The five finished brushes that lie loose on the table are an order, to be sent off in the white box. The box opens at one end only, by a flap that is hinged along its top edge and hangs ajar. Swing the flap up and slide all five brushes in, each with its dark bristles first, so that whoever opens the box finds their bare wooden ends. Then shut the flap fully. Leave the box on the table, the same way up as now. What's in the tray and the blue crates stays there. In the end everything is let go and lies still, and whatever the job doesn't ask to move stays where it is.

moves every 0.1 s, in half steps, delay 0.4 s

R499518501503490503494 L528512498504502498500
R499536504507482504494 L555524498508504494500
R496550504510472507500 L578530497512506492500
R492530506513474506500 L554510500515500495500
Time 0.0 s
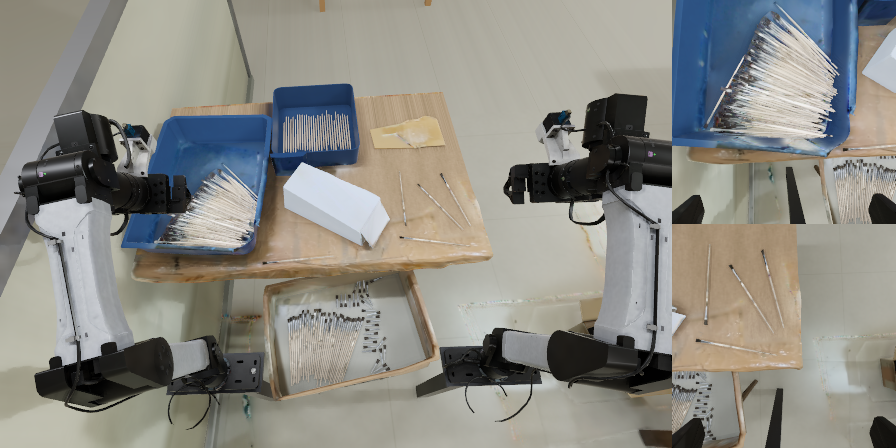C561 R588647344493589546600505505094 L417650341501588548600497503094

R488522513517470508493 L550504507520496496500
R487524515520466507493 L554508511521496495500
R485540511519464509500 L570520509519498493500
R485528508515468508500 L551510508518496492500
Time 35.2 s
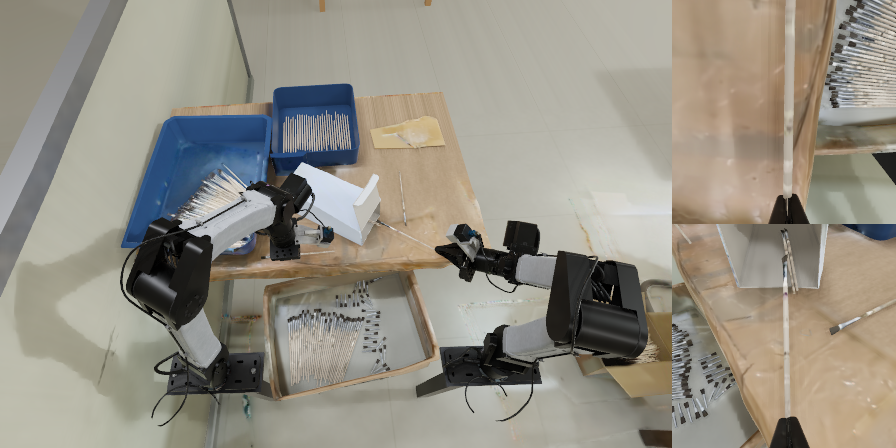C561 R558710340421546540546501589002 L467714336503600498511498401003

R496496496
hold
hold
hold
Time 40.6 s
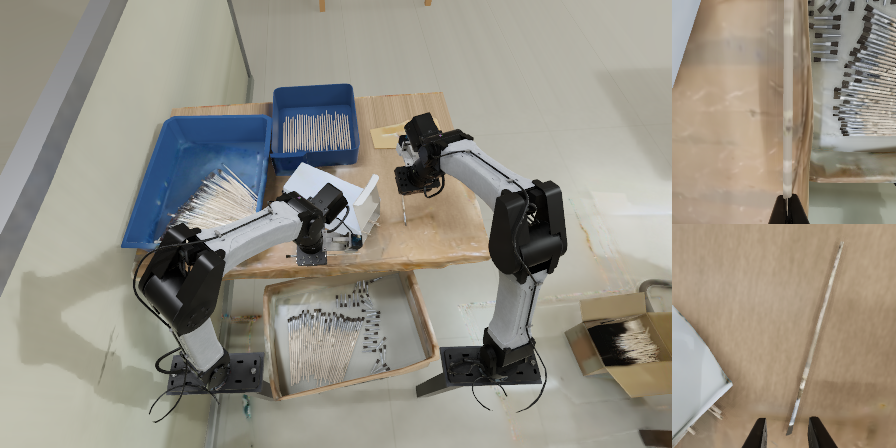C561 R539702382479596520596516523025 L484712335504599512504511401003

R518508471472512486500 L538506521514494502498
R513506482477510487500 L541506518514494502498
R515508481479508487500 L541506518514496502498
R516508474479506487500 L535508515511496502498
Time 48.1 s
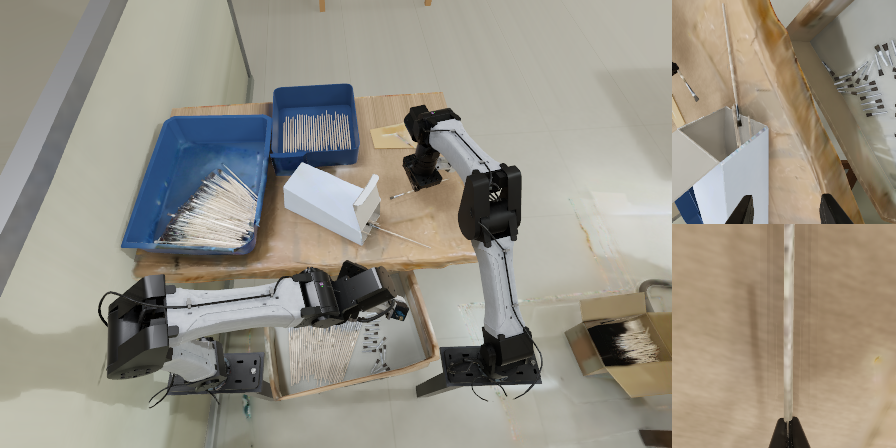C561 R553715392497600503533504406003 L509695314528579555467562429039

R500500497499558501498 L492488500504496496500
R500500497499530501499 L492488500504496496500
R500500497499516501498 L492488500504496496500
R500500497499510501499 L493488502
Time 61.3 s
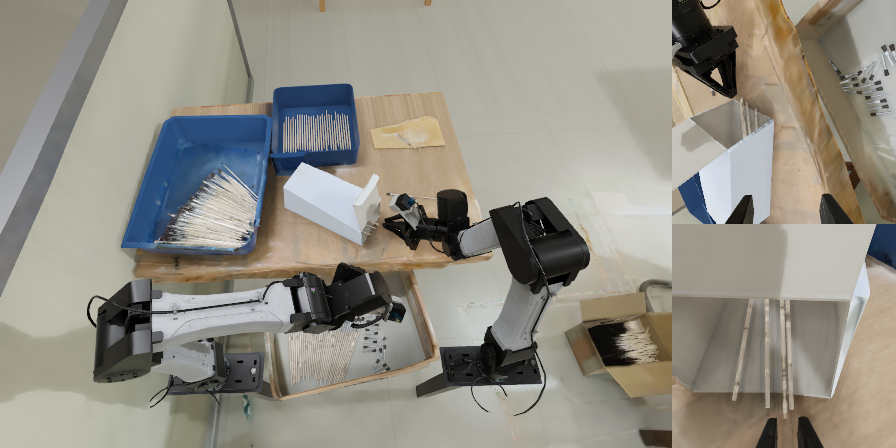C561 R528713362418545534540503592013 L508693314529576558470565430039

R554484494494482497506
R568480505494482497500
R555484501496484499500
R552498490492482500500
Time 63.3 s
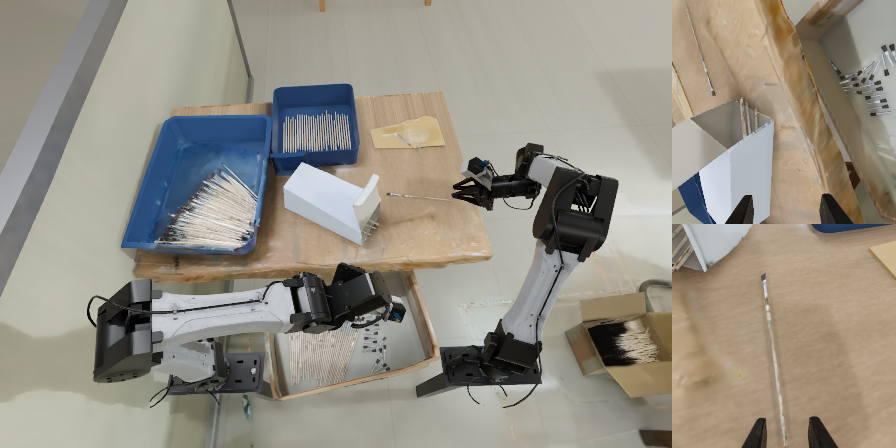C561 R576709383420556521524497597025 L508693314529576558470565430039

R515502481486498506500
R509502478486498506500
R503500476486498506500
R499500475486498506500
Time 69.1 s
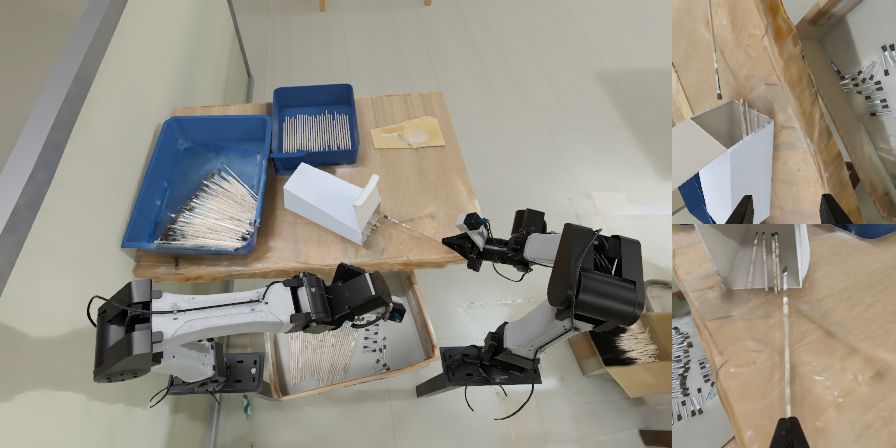C561 R563710346418544537544506590002 L508693314529576558470565430039

R499494507508502494499
R499496504508502494499
R499496504507502493499
R500498503505502494499
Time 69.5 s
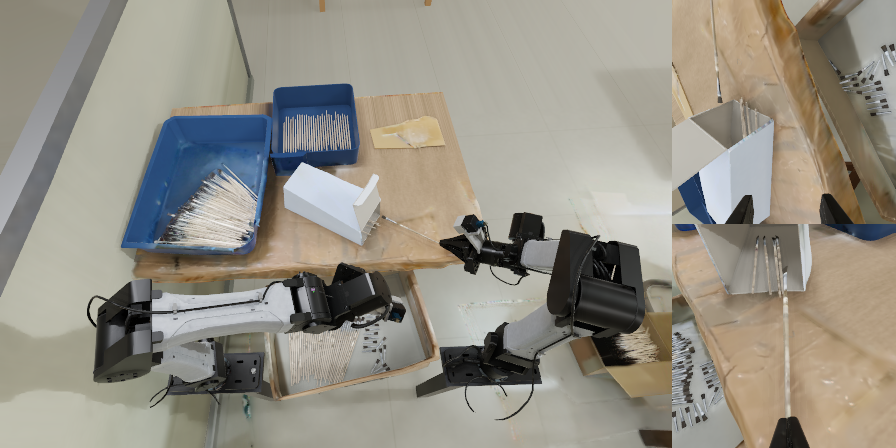C561 R561710345418543538545507589002 L508693314529576558470565430039

R502498504504502496499
hold
hold
hold
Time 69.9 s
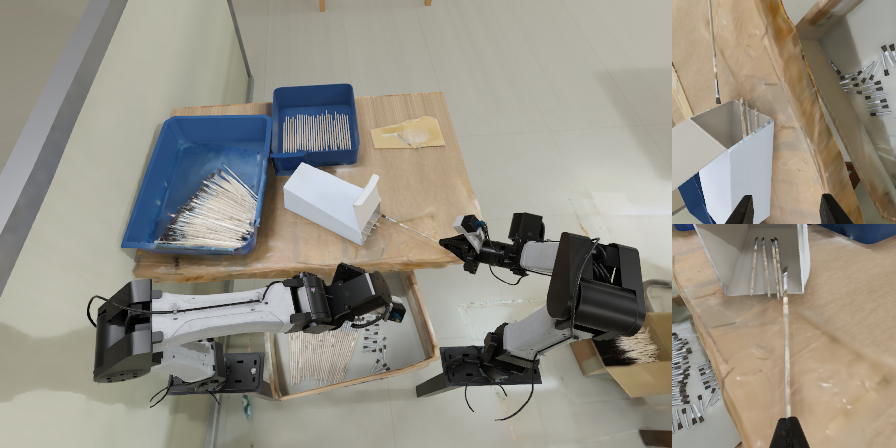C561 R561709345419544539546505589002 L508693314529576558470565430039

hold
hold
R474504514
R448508528
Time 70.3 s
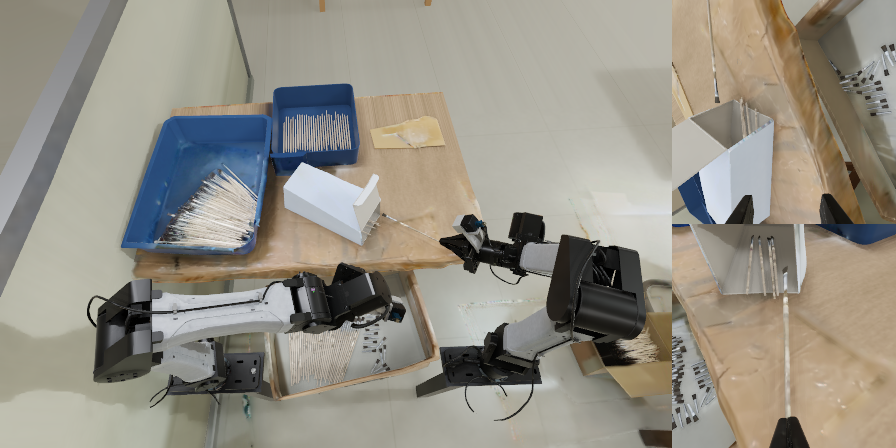C561 R561709345420544541547503588002 L508693314529576558470565430039

R429510544
R457510542
R462508552500508500499
R455506556501508501499
R435510560
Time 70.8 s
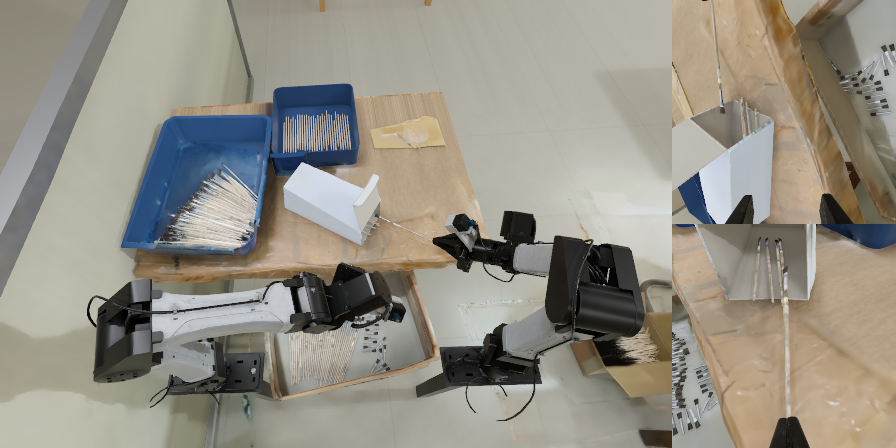C561 R555710346419545538544503590002 L508693314529576558470565430039

R430504569506506500499
R432498579508508500499
R439494577508510500499
R438498576507510501499
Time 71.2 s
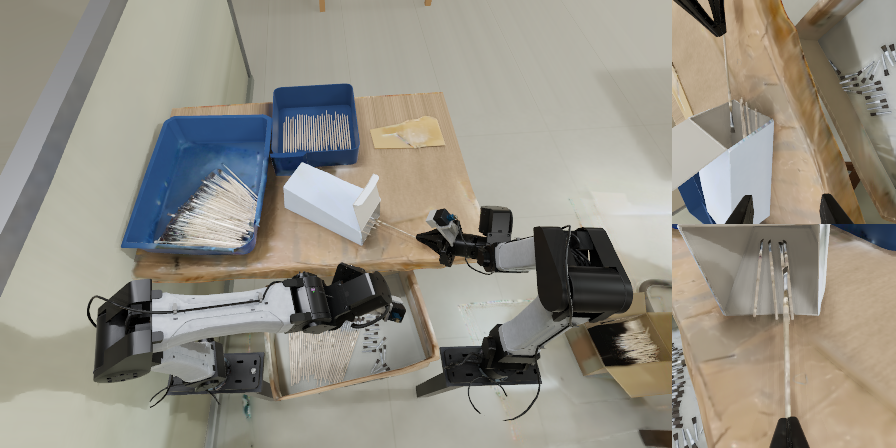C561 R546712350418545536543506590002 L508693314529576558470565430039

R436500572506510500499
R449502559504510501499
R452502556504510501499
R452502556504508501499
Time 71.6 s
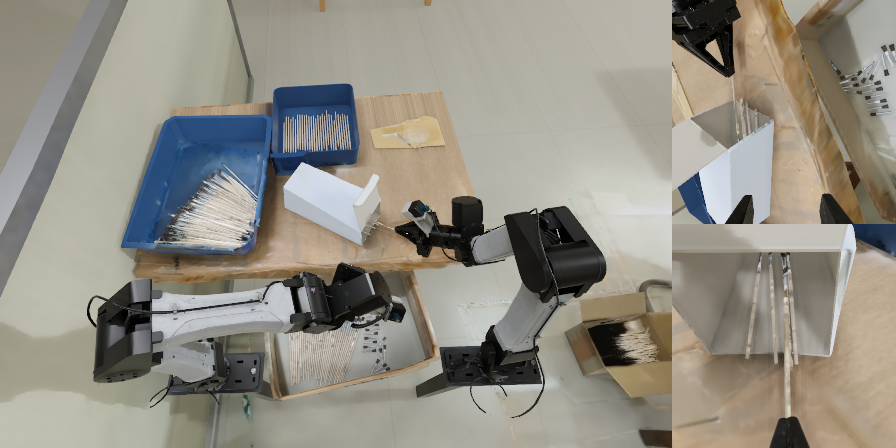C561 R533714358418546535542505591002 L508693314529576558470565430039

R463502547504506501499
R479498535507506501499
R497498524506506500499
R501502520504506501499
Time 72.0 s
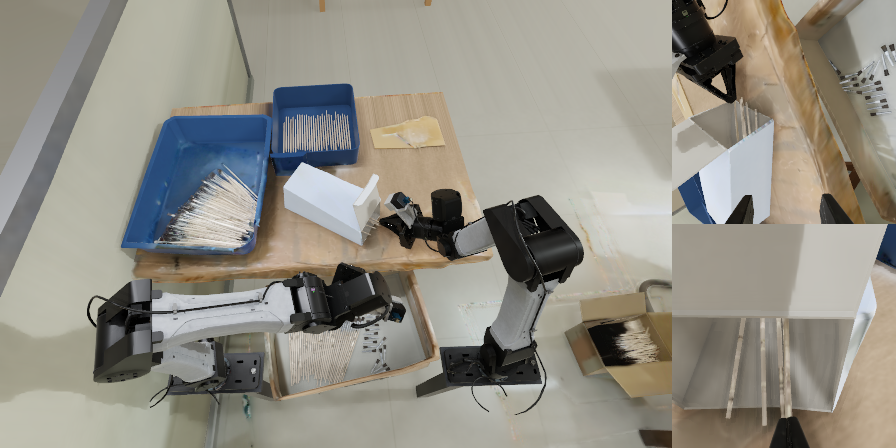C561 R524715364419546536543505590002 L508693314529576558470565430039

R501502517504504501514
R499502516504502501512
R527496500503502500510
R552486484
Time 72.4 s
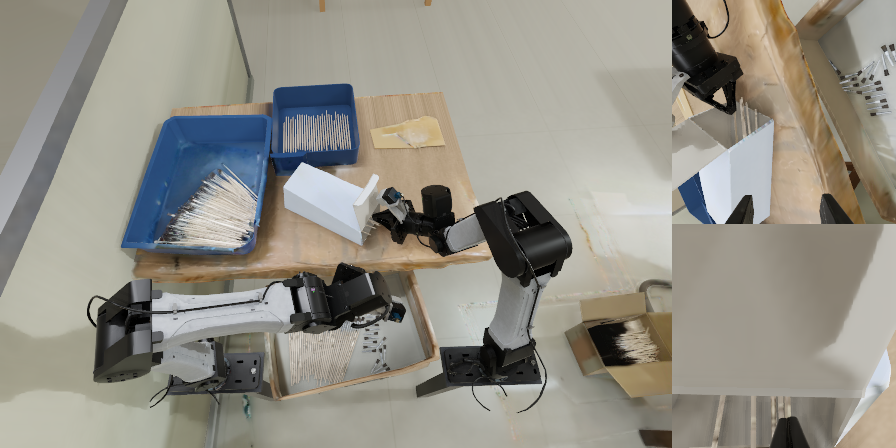C561 R520715367419546538544504590002 L508693314529576558470565430039

R573480466
R558476468
R536448460498494490500
R523428448492490479500
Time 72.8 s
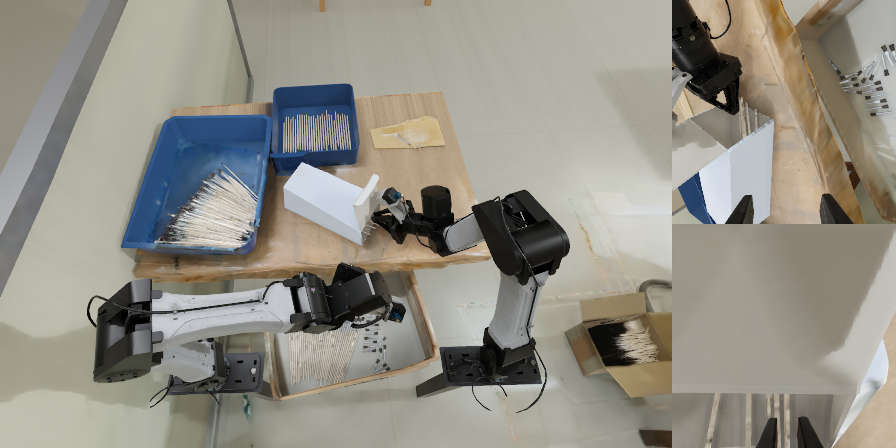C561 R521716368420546539546505589013 L508693314529576558470565430039

R525410433484492470494
R530412430477494463494
R534432426468496458490
R539450414461496454494
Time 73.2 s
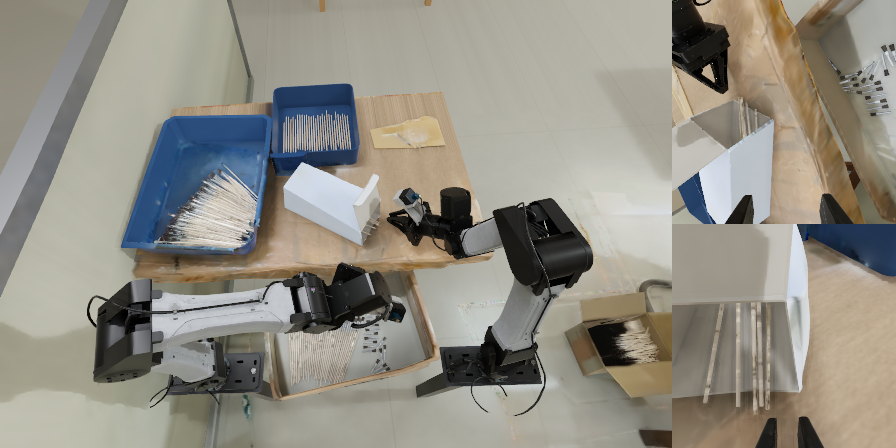C561 R530711365422547541549503587014 L508693314529576558470565430039

R534486423463498464500
R528512436470498473500
R520530451476498484500
R512524465485496489500
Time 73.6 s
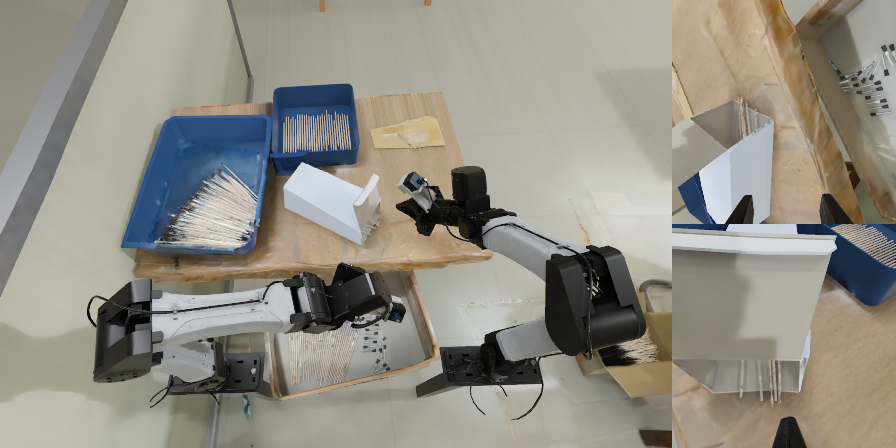C561 R533690360428557540547498588000 L508693314529576558470565430039

R507510477493496493500
R505506483496496496500
R502500486
R501496493
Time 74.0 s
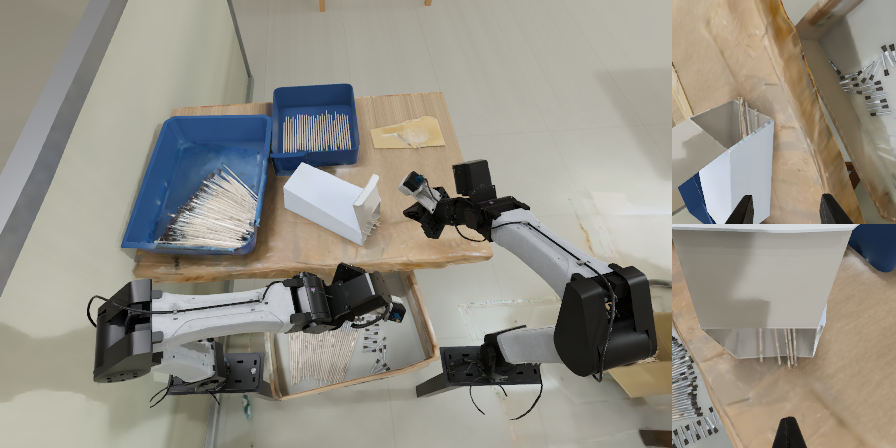C561 R536689354436569533548503588000 L508693314529576558470565430039

R500494497
R499494499
R497496500
hold
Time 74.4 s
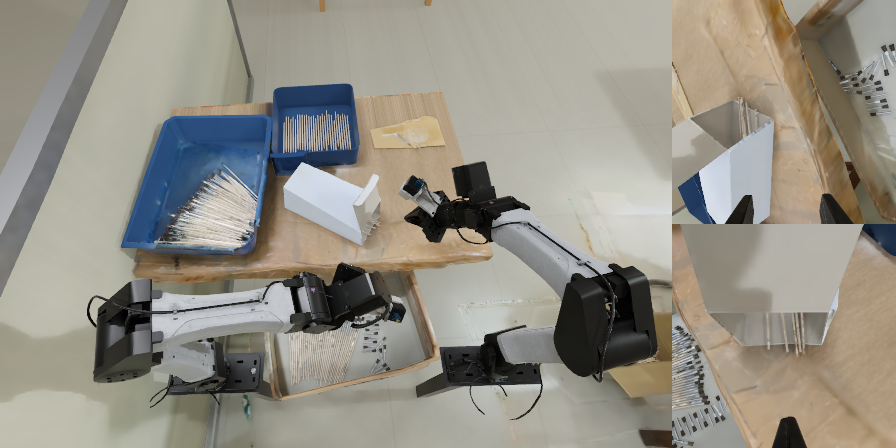C561 R537691351437572529547505588000 L508693314529576558470565430039

hold
hold
R471464514495500493500
R443428527492502485500
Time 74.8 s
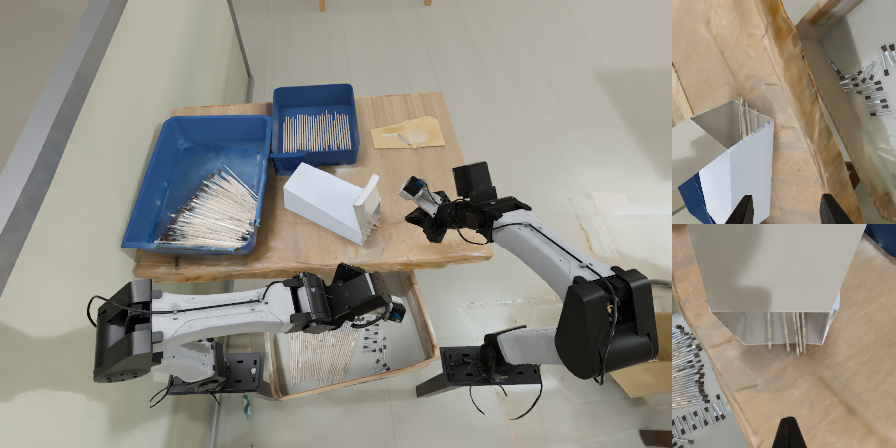C561 R537690351437572530546504588000 L508693314529576558470565430039

R422400543487504478500
R425406545481510473500
R440462534474514472500
R451506528472516472500
R470536519472516475500
R466548526479514478500
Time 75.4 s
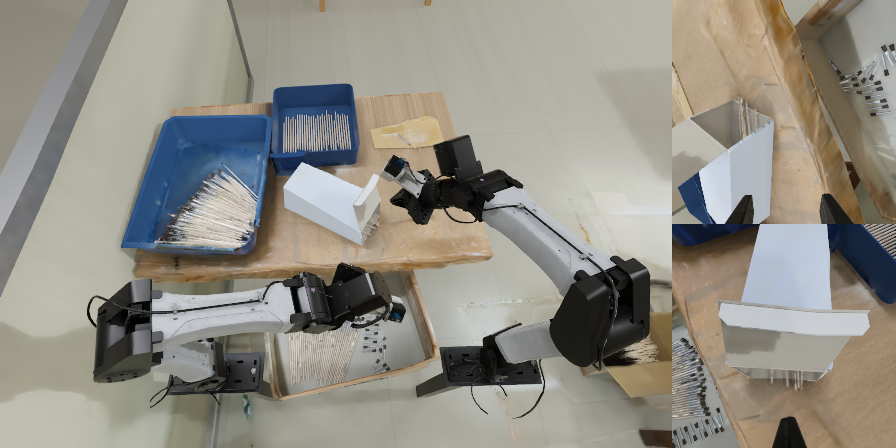C561 R525674357438573529542499591000 L508693314529576558470565430039

R457548534485512484500
R462540530489510488500
R487546518491508489500
R514552505492510488500
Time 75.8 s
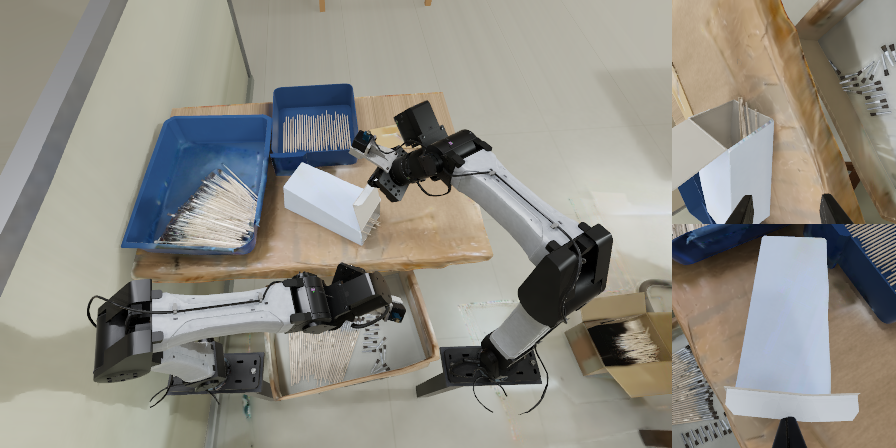C561 R513669362446581524544502590000 L508693314529576558470565430039

R546550488492508488500
R568550475492508488500
R564530477495506490500
R580540467491506489500
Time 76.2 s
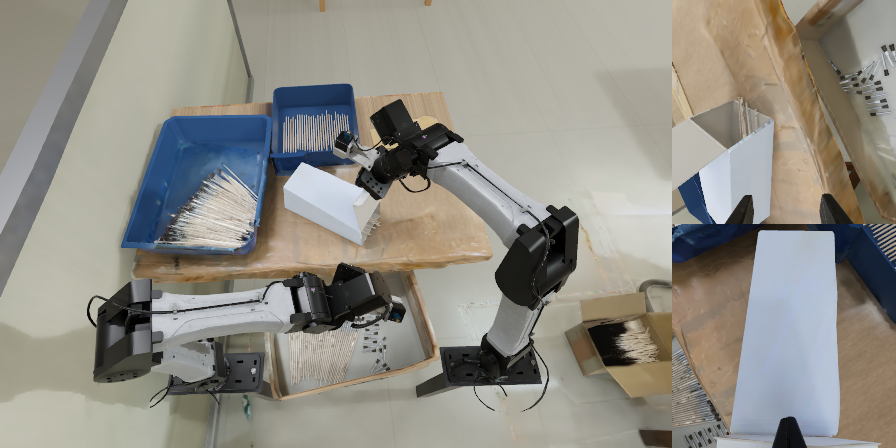C561 R507674365451584521545504589000 L508693314529576558470565430039

R586556461491504489500
R577560465489504488500
R580580462488504489500
R575596465490504493500
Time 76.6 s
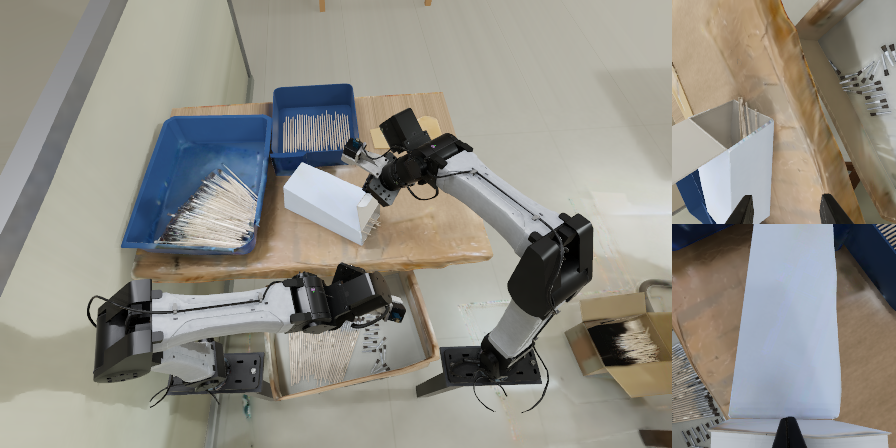C561 R512675362451584523546503589000 L508693314529576558470565430039

R566596468488504492500
R559618473488504492500
R547638478489502498500
R539636484490502496500
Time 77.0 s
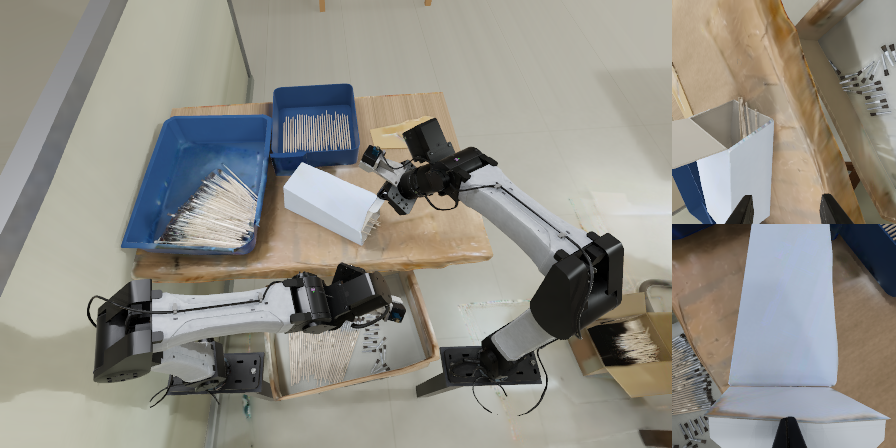C561 R520676358447581526546502589000 L508693314529576558470565430039

R528654490490502499500
R518642495485504492500
R512652489487502499500
R503588503
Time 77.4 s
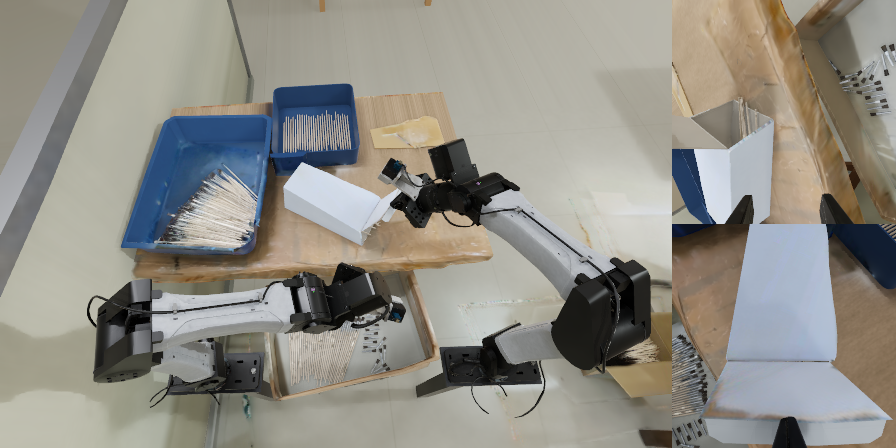C561 R528679354441574531547500588000 L508693314529576558470565430039

R480548531520502520500
R460546545524502527500
R465548536518502524500
R454542539517502526500
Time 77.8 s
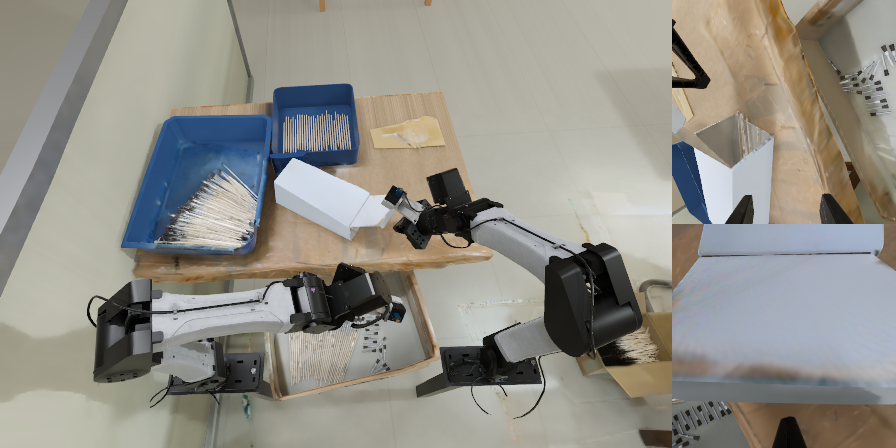C561 R531702350444579524548507588000 L508693314529576558470565430039

R436524550521502530500
R432518549519502527500
R441514541513502522500
R462498533509504516500
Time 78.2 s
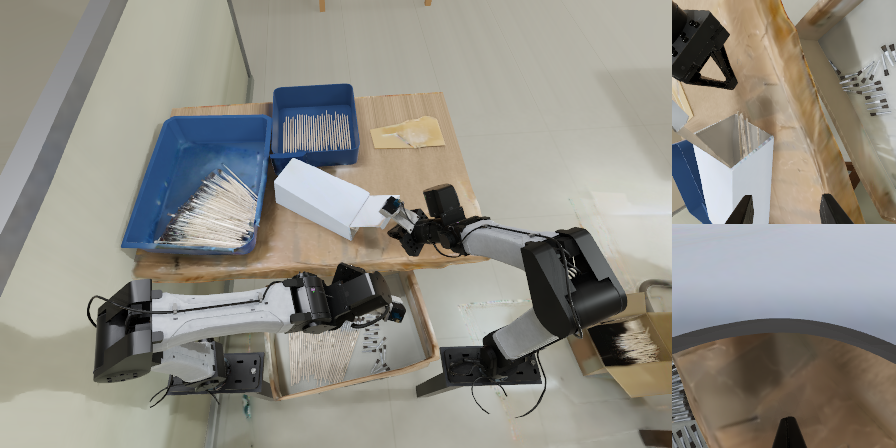C561 R528711353438572529547505588000 L508693314529576558470565430039

R475492528508504512500
R479488524506504508500
R480490522505502507500
R481492521506502505500
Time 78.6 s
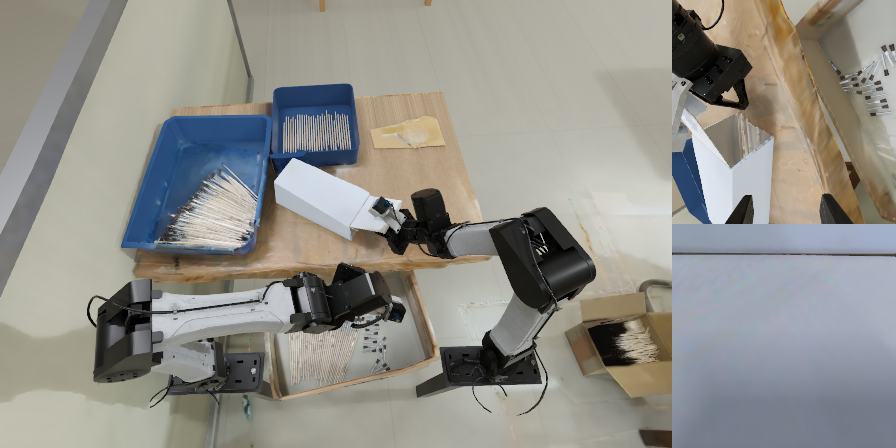C561 R520716358431564533546504589000 L508693314529576558470565430039

R483494522506502505500
R483496519504502504500
R483498519
R509488505504502504514
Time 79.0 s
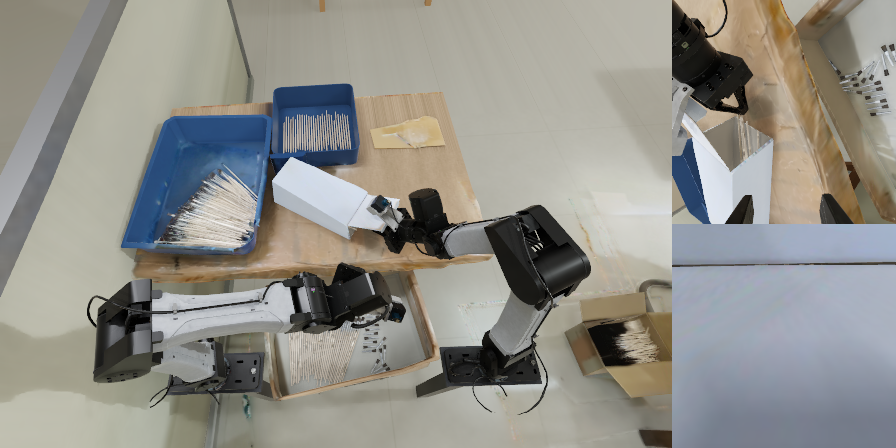C561 R518715359430562534547504588000 L508693314529576558470565430039

R536478490503502503508
R538478488503502503506
R555466477503502503516
R562464467501500501518
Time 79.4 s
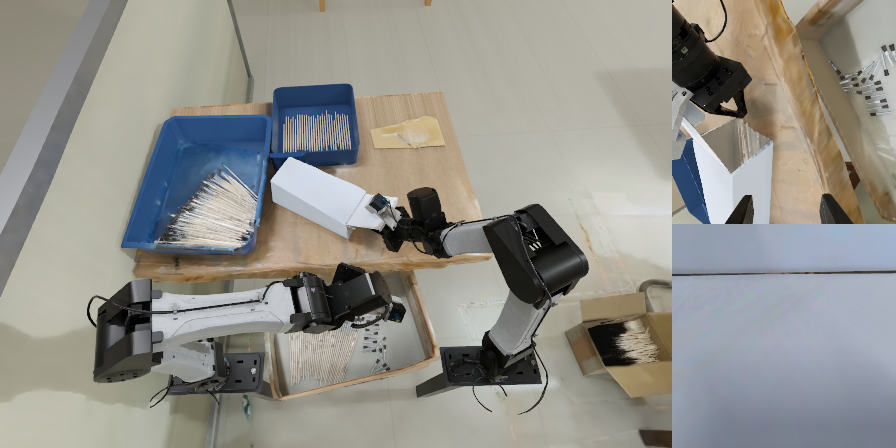C561 R517715359429561535547504588001 L508693314529576558470565430039

R577460453499498499532
R581452449496498499523
R578452446494496497534
R577458438491494498523
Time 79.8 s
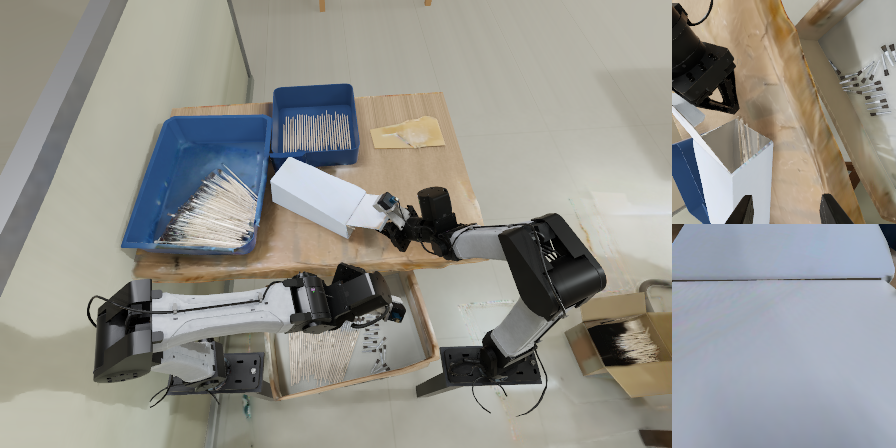C561 R522709358428559537548503588020 L508693314529576558470565430039

R551488446486494498512
R526512456484494499500
R505528470484494499500
R502524480487496499500
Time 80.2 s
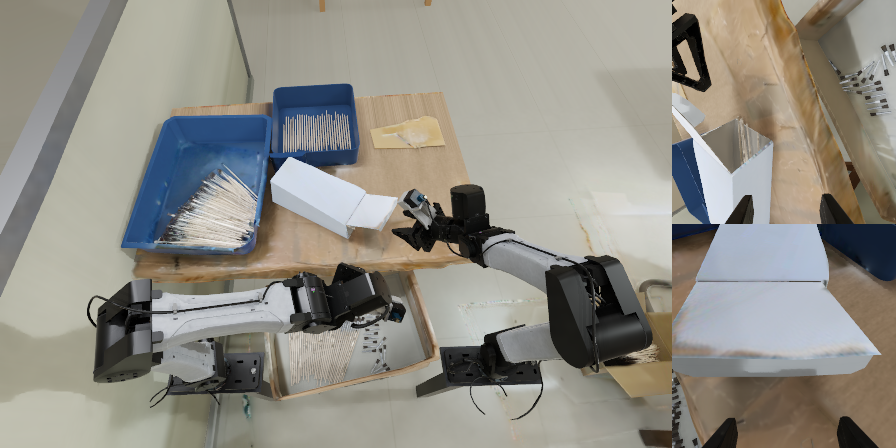C561 R535697353429556542550499587063 L508693314529576558470565430039

R502518486492498500500
R504516490493498499500
R501514493
R501512496
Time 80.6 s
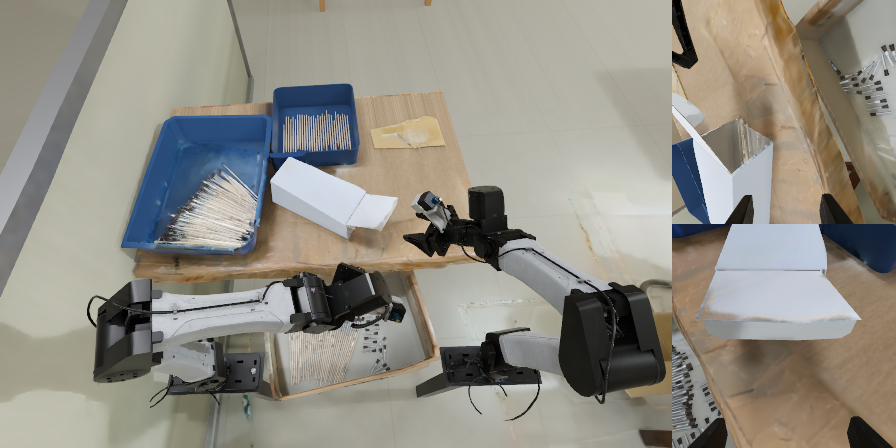C561 R540695349429558539548501587069 L508693314529576558470565430039

R501508499
hold
hold
hold
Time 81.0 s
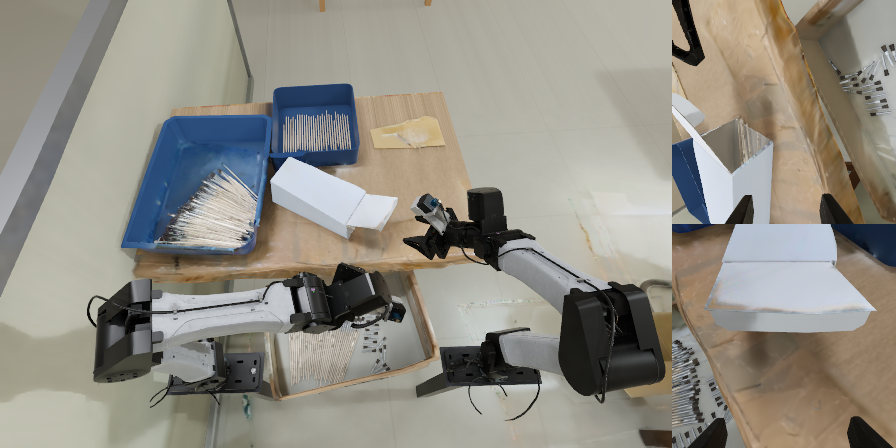C561 R540696347428559537547503588069 L508693314529576558470565430039

R492464509495500490465
R485428516489498482465
R464404535487500472460
R448406540485500465476
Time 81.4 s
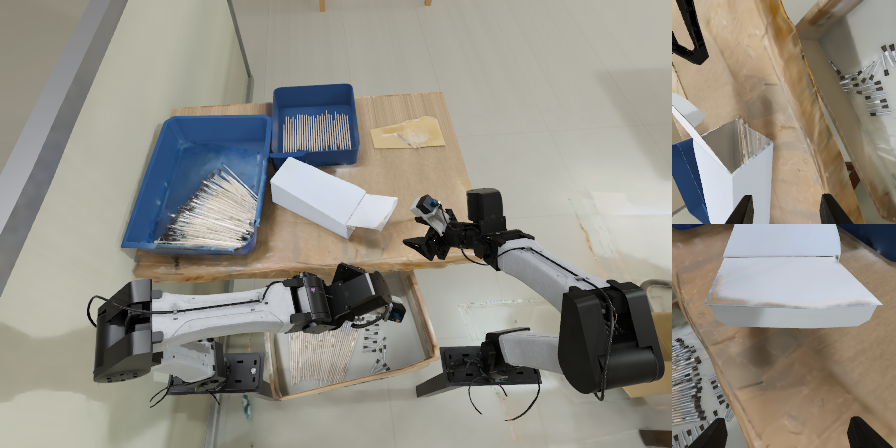C561 R540697347428560536547504588069 L508693314529576558470565430039

R441460530477504463475
R445500526471508463487
R471518514477512472500
R473528519485512478500
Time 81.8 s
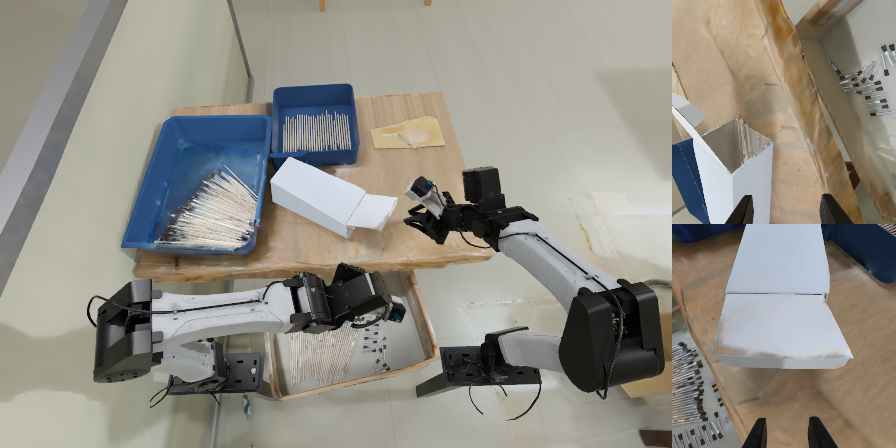C561 R535684352431564533544501590019 L508693314529576558470565430039

R466530526492512482500
R462536530496510486500
R469538529501508490500
R491536522505508497500
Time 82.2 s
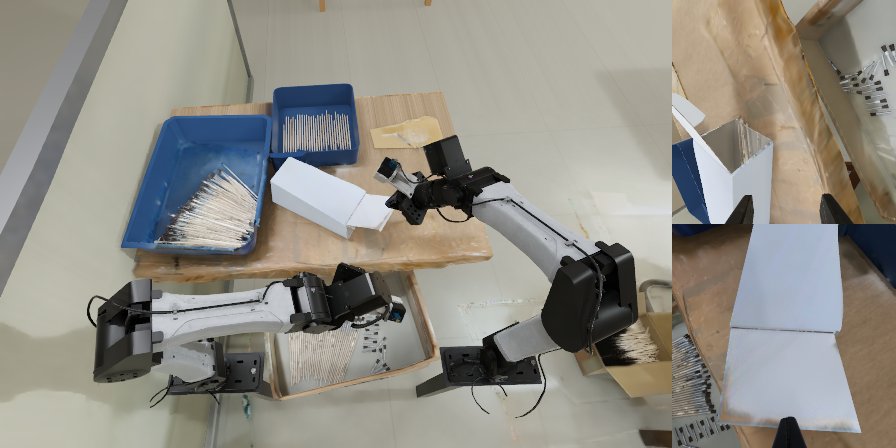C561 R525682356440577524543505590000 L508693314529576558470565430039

R498536520509508502500
R502546513510506507500
R502548513510506509500
R495544517514506515500
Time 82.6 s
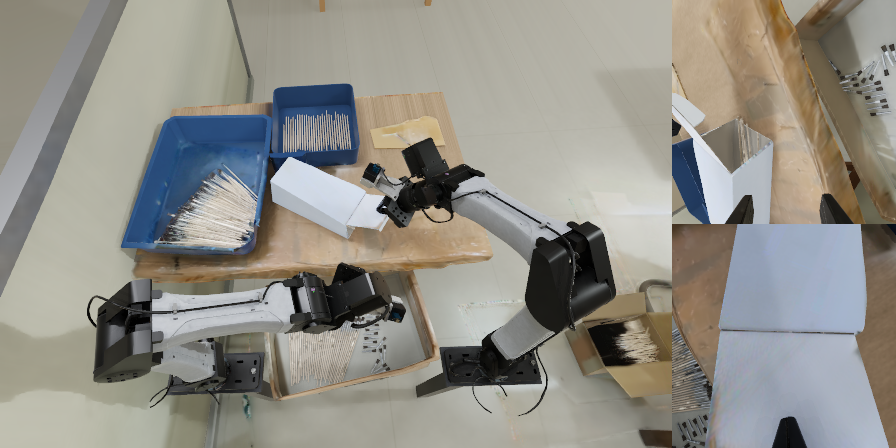C561 R520690358446582520544507589000 L508693314529576558470565430039

R488538522517506517500
R480536528518504522500
R475534531518504524500
R468530536520504526500
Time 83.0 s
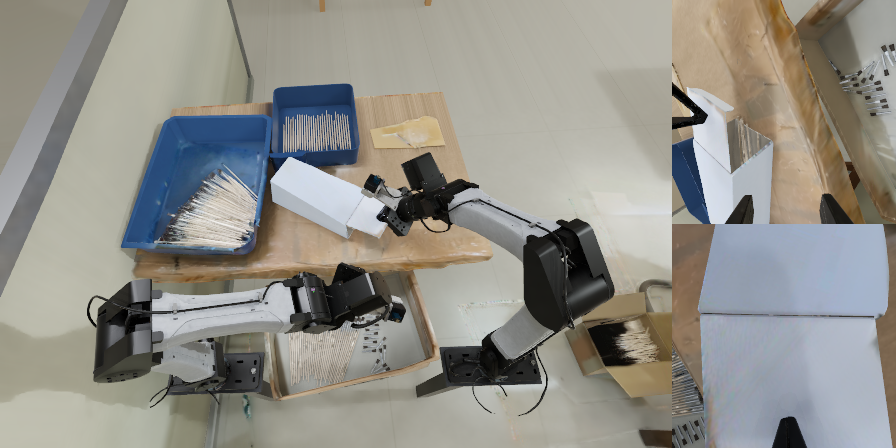C561 R521700356446581522545506589000 L508693314529576558470565430039

R464522540521504527500
R468504536518504522500
R465494536518504522500
R465490536518504519500
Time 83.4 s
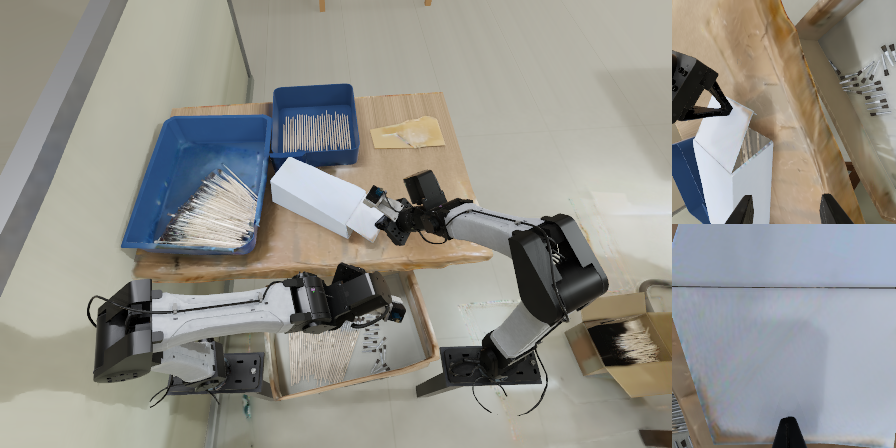C561 R520709357440576525545506589000 L508693314529576558470565430039

R469492531515504516500
R469494526512502513500
R470492521511502512500
R469492520511502512500
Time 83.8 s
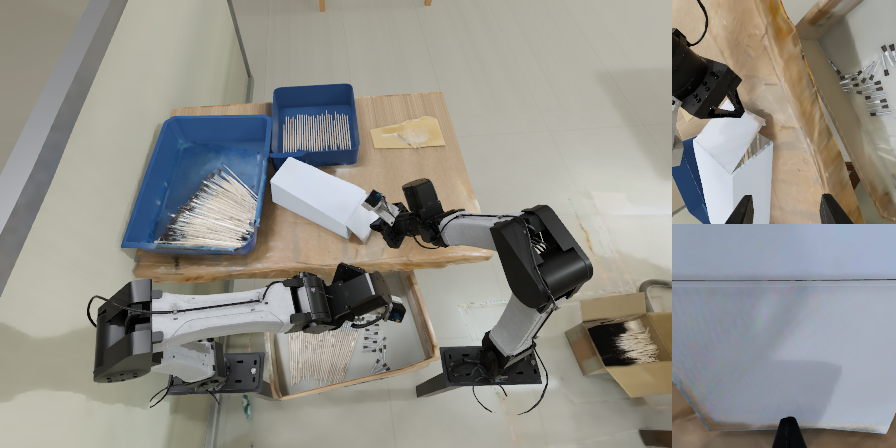C561 R517714360434569529546506589000 L508693314529576558470565430039

R473490516509502511500
R473488516508502509500
R473490516508502509500
R471492517508502509500
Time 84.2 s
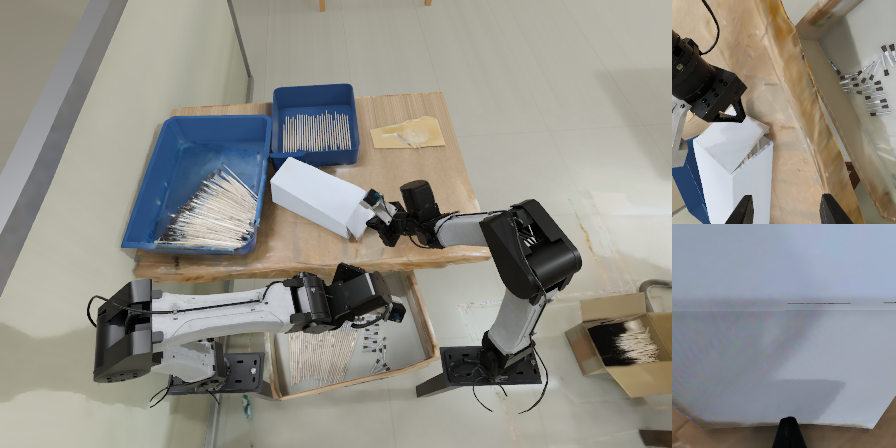C561 R515716362432565532546505589000 L508693314529576558470565430039

R475490516508500509500
R478486515507500507500
R481482512507502507500
R482480514507502507500
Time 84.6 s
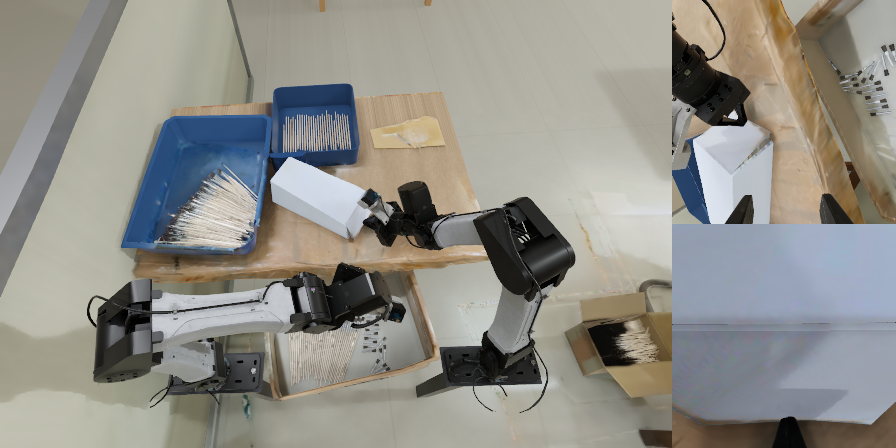C561 R513716363430563533546504588000 L508693314529576558470565430039

R482480514506502505500
R484482512506502505500
R487484512506502505500
R489486512504502504500
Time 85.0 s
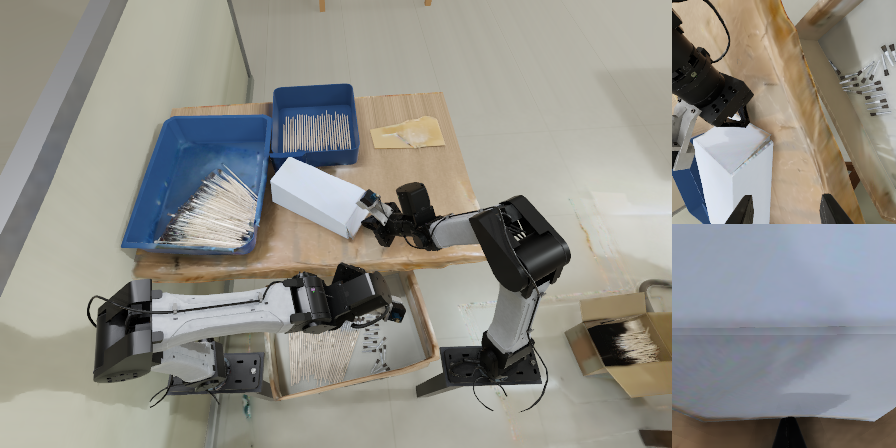C561 R512717364430563534546505589000 L508693314529576558470565430039

R495490512
R496492510
R500496506
R502500504
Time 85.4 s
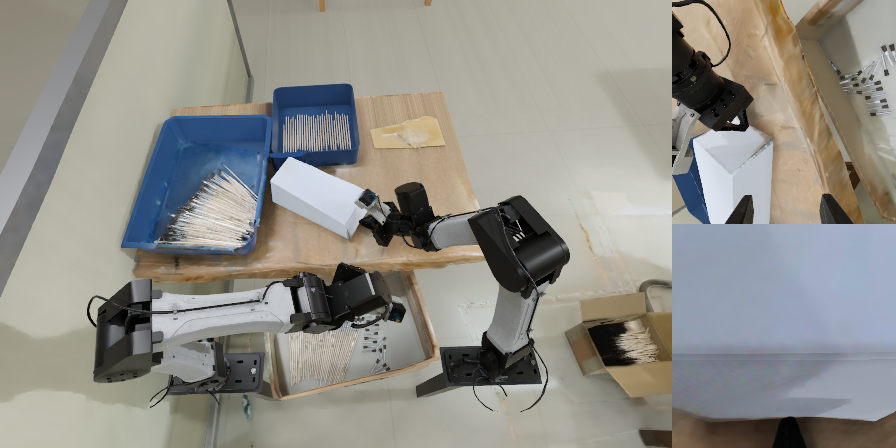C561 R511716364428561534546505589000 L508693314529576558470565430039

hold
R502500504
hold
hold
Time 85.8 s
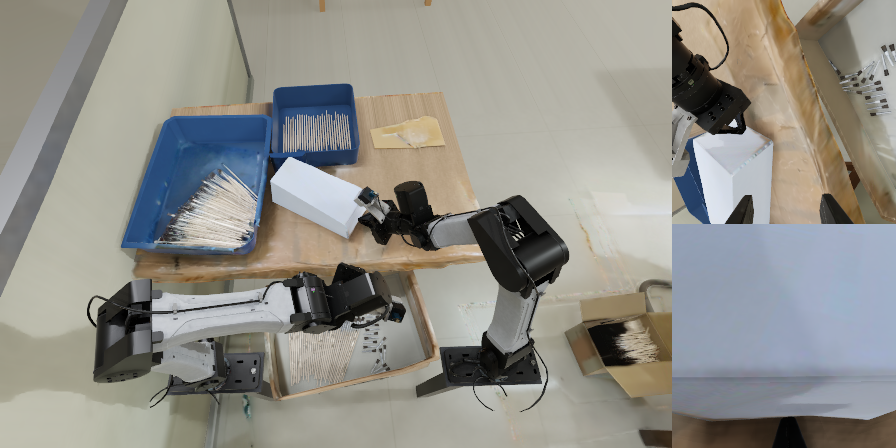C561 R510715365428560535547504588000 L508693314529576558470565430039

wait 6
R525486487501500499514
R548474473501500499509
R557468463500498500507
R578452446499498499529
R583444432494494500530
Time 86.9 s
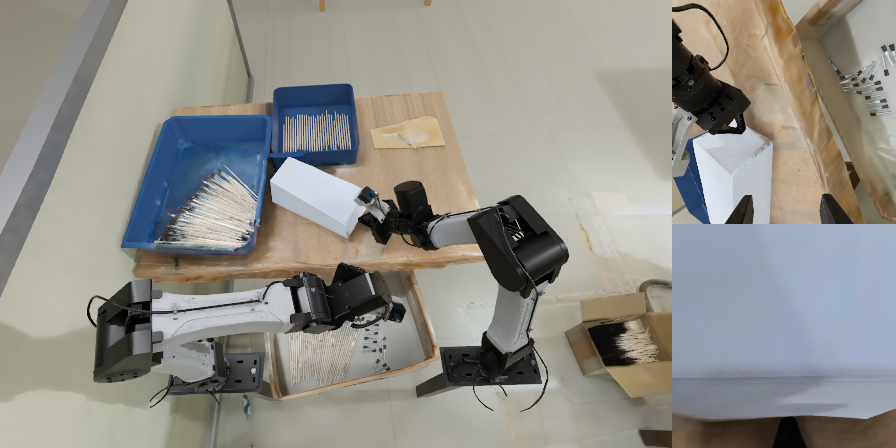C561 R510715365428560535547504588001 L508693314529576558470565430039

R590436417491492498540
R593432411489490498531
R559468422484488497520
R530508430479488497500
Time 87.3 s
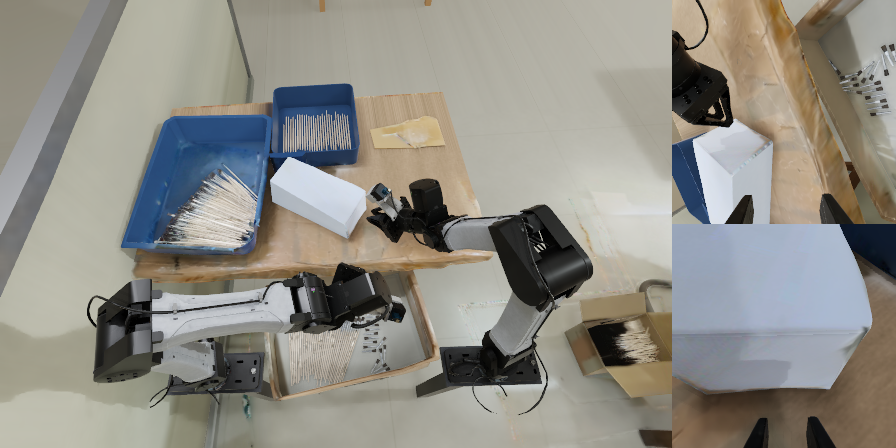C561 R519707364429558541550500587031 L508693314529576558470565430039

R507542439476488497500
R501542448479490497500
R502534456483490498500
R501530460484492499500
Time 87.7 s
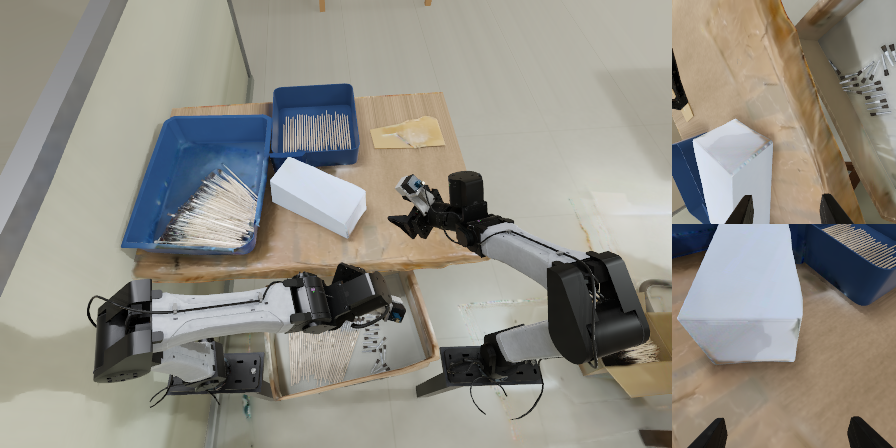C561 R532692360429555545551495586070 L508693314529576558470565430039

R501524466487494499500
R502514477492496500500
R501502490
R499492499
